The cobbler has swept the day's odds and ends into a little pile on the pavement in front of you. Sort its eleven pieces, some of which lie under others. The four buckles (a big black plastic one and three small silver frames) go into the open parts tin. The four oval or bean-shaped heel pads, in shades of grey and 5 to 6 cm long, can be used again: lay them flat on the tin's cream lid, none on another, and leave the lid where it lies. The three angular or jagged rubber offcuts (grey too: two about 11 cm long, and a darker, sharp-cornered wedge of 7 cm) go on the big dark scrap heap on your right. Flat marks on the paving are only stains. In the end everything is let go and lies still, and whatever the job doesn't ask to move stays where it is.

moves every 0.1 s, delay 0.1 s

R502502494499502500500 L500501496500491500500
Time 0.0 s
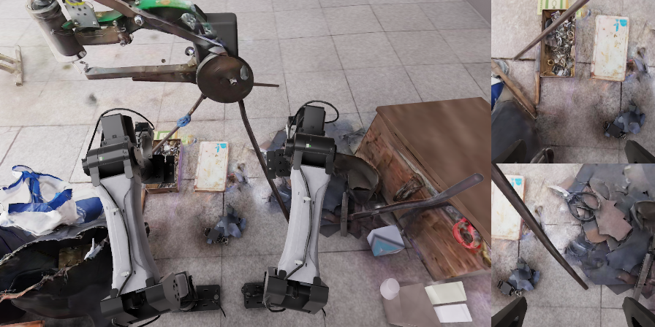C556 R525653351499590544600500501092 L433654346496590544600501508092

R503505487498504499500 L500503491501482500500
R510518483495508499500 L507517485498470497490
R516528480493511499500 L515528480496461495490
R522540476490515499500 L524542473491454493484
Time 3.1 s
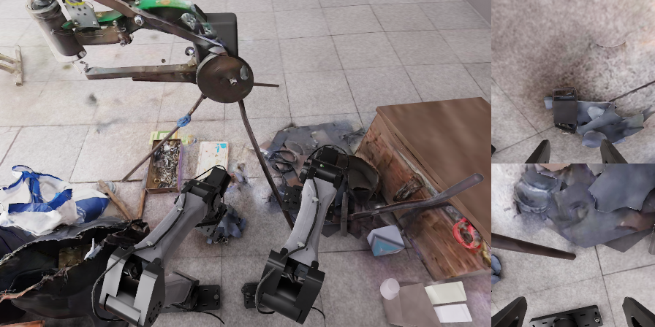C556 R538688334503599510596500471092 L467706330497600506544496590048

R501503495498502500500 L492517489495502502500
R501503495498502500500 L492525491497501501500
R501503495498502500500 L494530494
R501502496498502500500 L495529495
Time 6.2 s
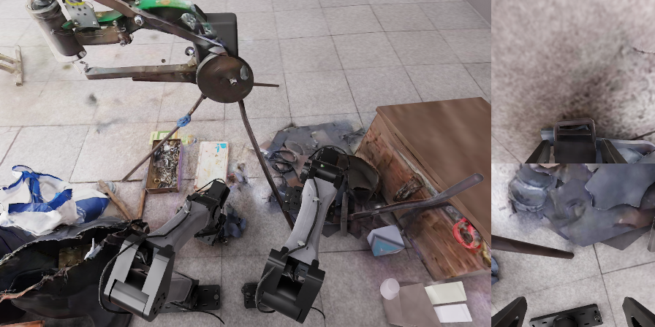C556 R538689333503600508595499470092 L465722327497600504542497591048

L496501493497500502500
L496501493497500502500
L496501493497500502495
L496501493497501502495
L496501494497500501490
L497501496498501501490
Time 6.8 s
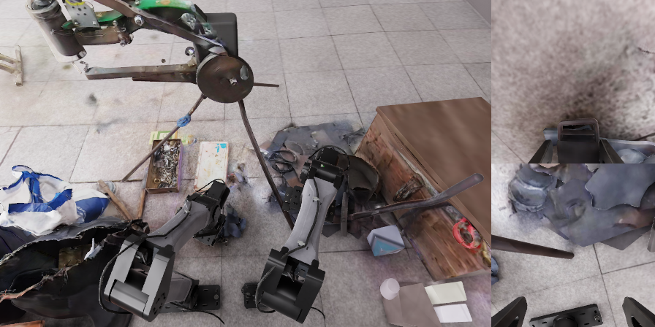C556 R538689333503600508595499470092 L465722327496600503542499591042

L499501497499501501490
L499501497499501501490
L499501498499501501495
L498501498499500501495
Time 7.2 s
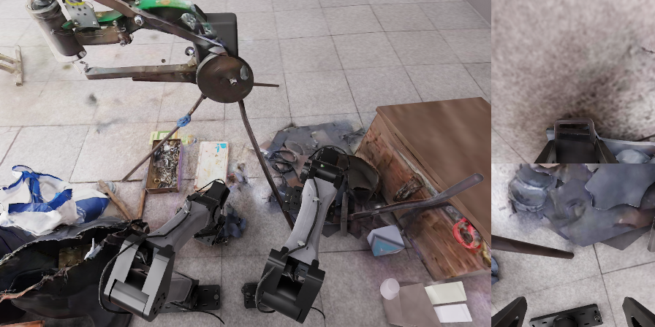C556 R538689333503600508595499470092 L465722326496600503542499591036

L497493495498500501495
L496485492497501501505
L495476490496501502500
L497467492
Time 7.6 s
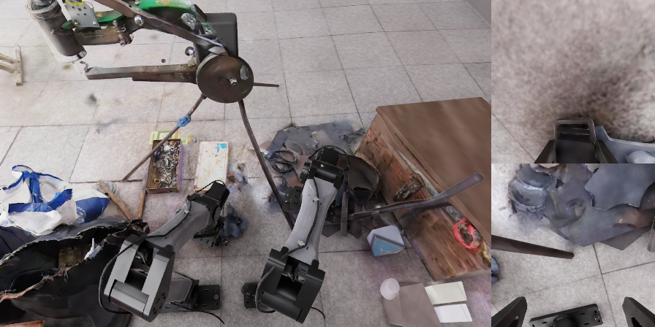C556 R538689333503600508595499470092 L464722324494600498542504591036

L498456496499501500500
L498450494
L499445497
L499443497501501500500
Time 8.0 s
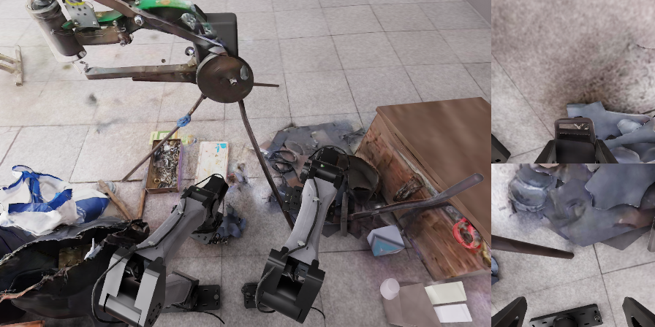C556 R538689333503600508595499470092 L464710323494600498542504591036

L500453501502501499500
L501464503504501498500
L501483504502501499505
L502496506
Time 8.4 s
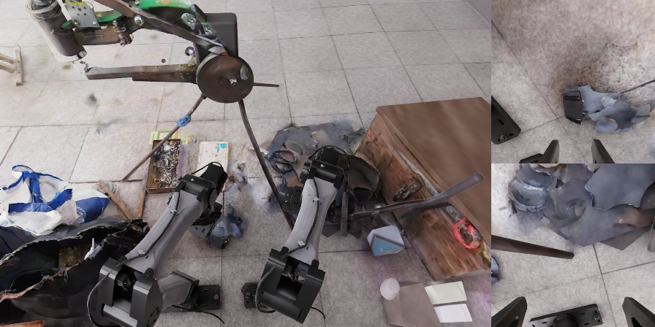C556 R538689333503600508595499470092 L464698324495600500542502591031

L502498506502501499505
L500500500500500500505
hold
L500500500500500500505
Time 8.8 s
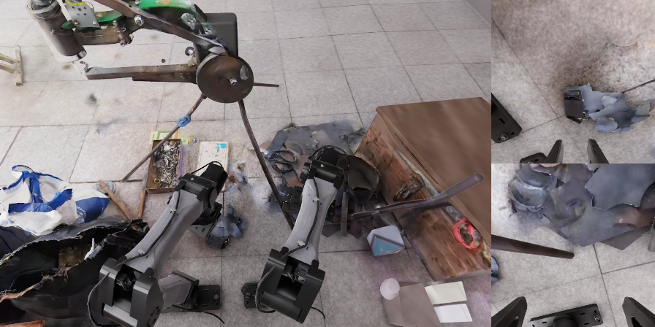C556 R538689333503600508595499470092 L464698324495600500542503591024

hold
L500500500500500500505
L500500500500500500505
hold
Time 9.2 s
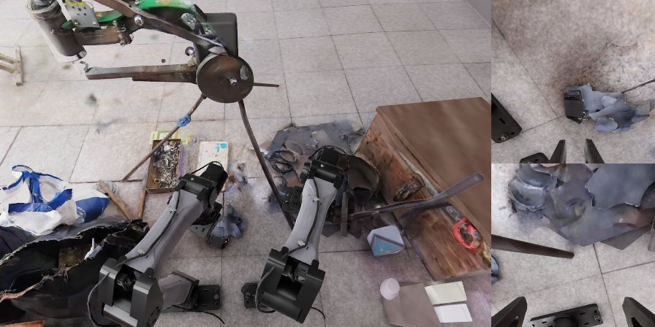C556 R538689333503600508595499470092 L464698324495600500542503591018

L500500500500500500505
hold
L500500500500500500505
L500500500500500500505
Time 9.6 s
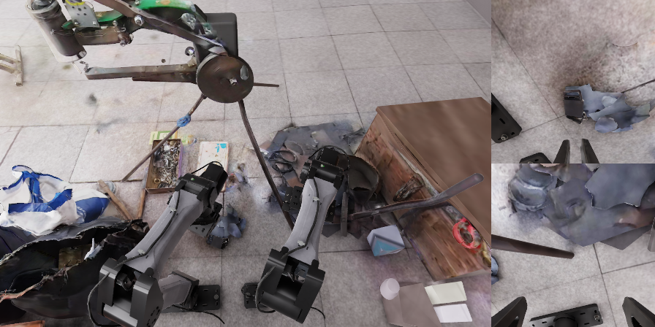C556 R538689333503600508595499470092 L464698324495600500542503591012

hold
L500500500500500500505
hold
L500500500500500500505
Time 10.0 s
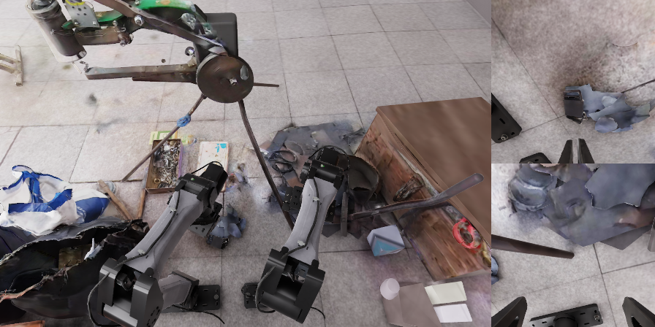C556 R538689333503600508595499470092 L464698324495600500542503591005

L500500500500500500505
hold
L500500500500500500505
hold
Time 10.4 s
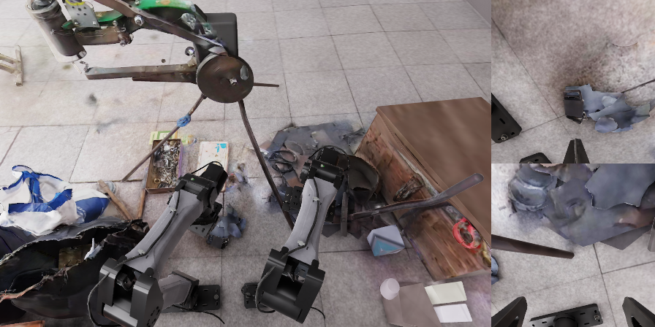C556 R538689333503600508595499470092 L464698324495600500542503591000

hold
L504497502506496495514
L508493505511492491513
L514496503519488485540
L520499503525486480532
L519512500519490485517
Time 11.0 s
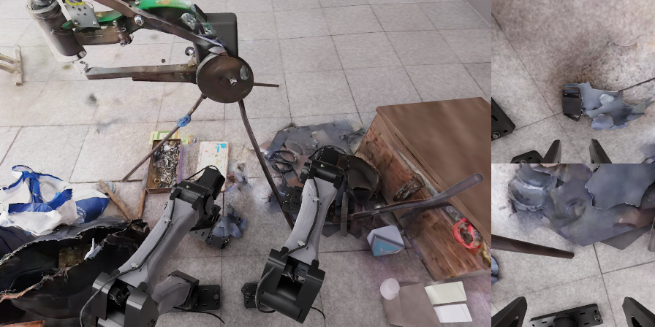C556 R538689333503600508595499470092 L465698322501600507534493594036

L519521502513495490500
L515520505506499495500
L512515506505500497500
L509506509504500497500
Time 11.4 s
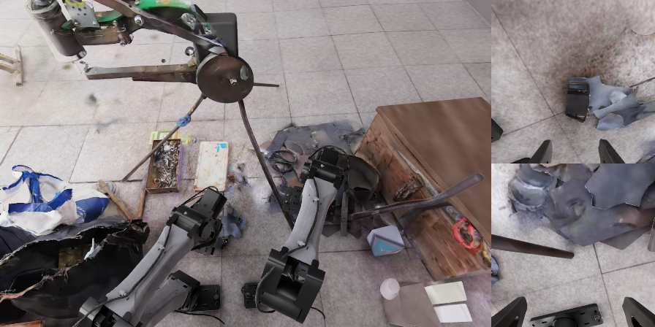C556 R538689333503600508595499470092 L468705317506599514529485594045

L508503510504501498500
L507501510503501498500
L506500509504500498500
L506498509504501498500
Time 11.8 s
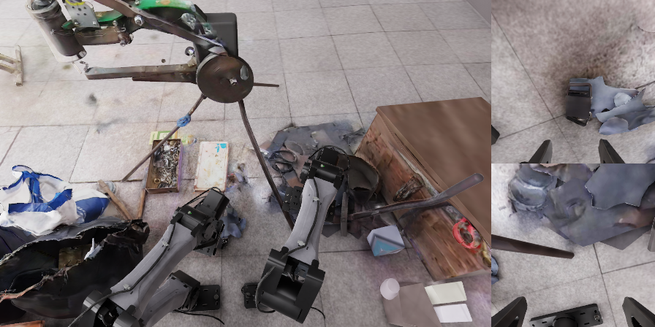C556 R538689333503600508595499470092 L468707318506599513529486595045

L506498509505501498500
L506497509505501497500
L506497509505501497500
L506497509505501498500
L506497509505501498500
L505497509505501498500
L505497509505501498500
L505497509505501498500
L505497509505501498500
L505497509505501498500
L511501517508501495500
L515505525512500493500
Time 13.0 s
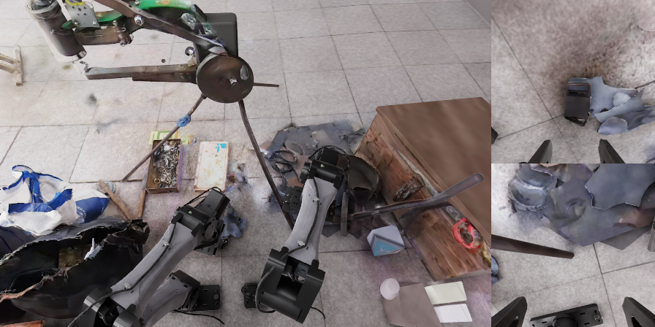C556 R538689333503600508595499470092 L469708318506599514529485594045

L514516522510500494500
L512523517508500495500
L509525512506500497500
L507523510505501497500
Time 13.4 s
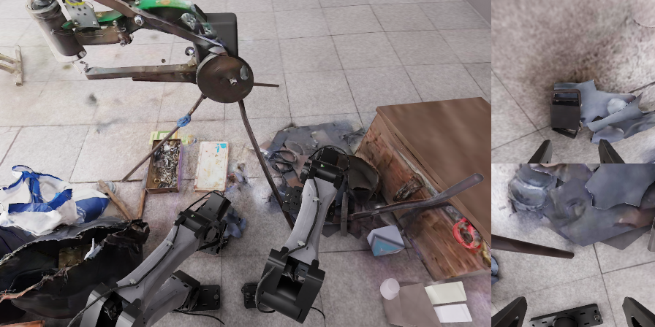C556 R538689333503600508595499470092 L471714321509598519529479593045

L506519509504500498500
L504517508503500498500
L503512506503500499500
L502508504502500499500
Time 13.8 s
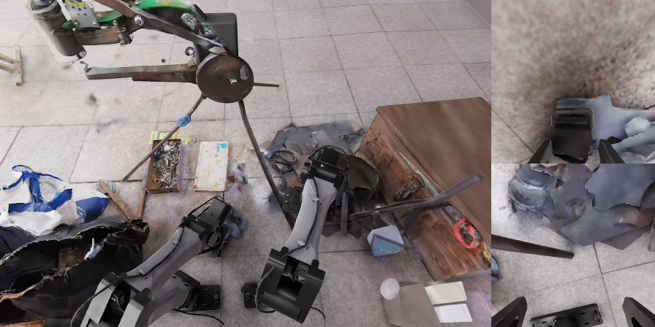C556 R538689333503600508595499470092 L471722321509598518529480593045

L499504500500500501500
L496504495498500502500
L497503495
L497502497
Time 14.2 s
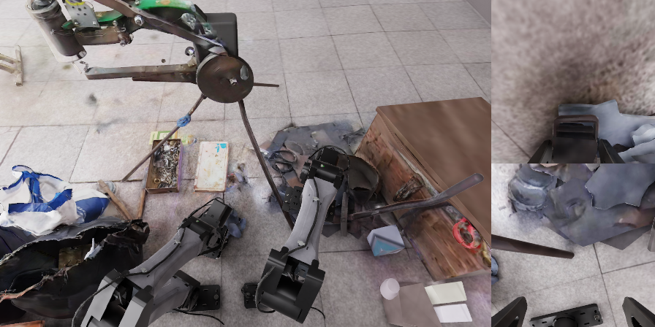C556 R538689333503600508595499470092 L471723321509598518529480593045

L497502497
L497502497
L497502497
L497502497
L497502497
L498502497
L498502497
L498502497
L497502497
L498502497
L498502497
L498502497499500501495
L498502497498500501495
L498502498499500501490
L498501498499500501490
L499501499499500501490
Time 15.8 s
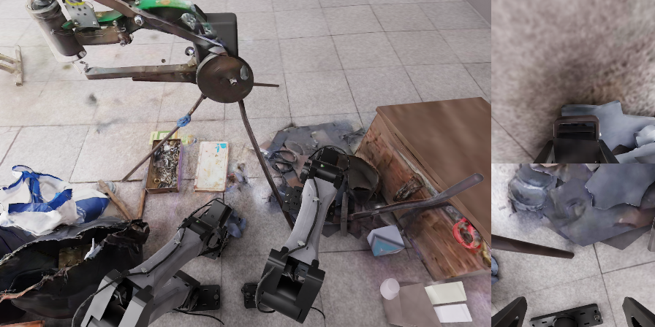C556 R538689333503600508595499470092 L470723320509598518529481594037

L499501499499500501490
L499501499499500501495
L499501499500500501495
L500492502501500500495
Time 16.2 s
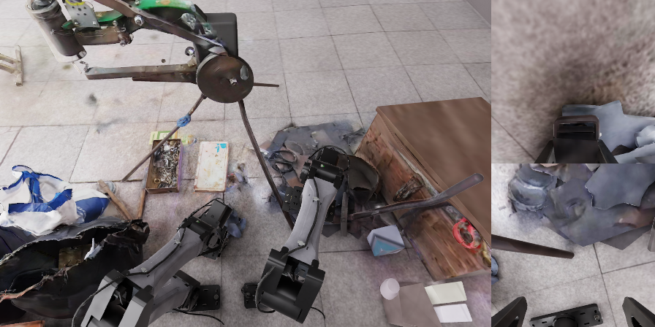C556 R538689333503600508595499470092 L470723320508598517529481594036

L502482504502500499505
L500473501501500500500
L499465499500500500500
L499453500
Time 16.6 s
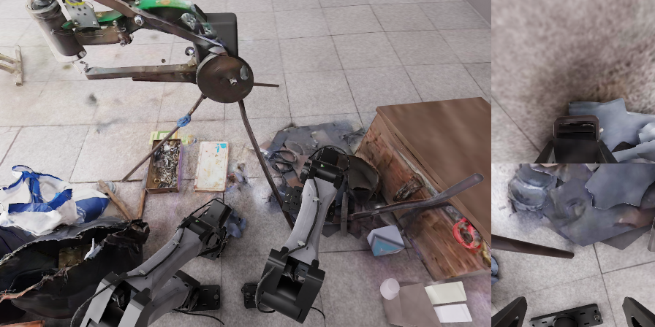C556 R538689333503600508595499470092 L470721319508598516530482594036

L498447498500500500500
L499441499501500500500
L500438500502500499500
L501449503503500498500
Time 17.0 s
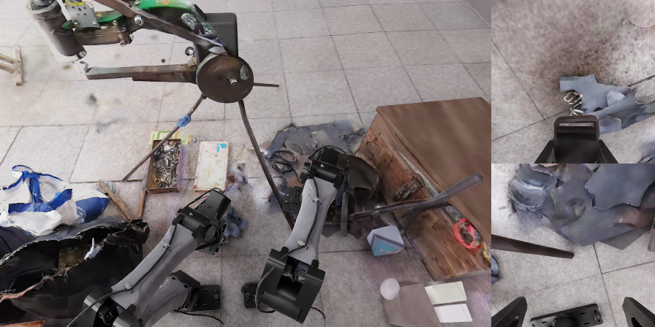C556 R538689333503600508595499470092 L470706320508598517529481594035

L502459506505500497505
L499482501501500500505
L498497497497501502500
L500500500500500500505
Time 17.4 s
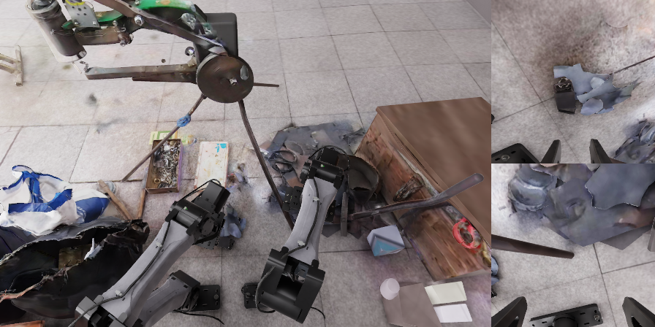C556 R538689333503600508595499470092 L471697320509598518529480593028

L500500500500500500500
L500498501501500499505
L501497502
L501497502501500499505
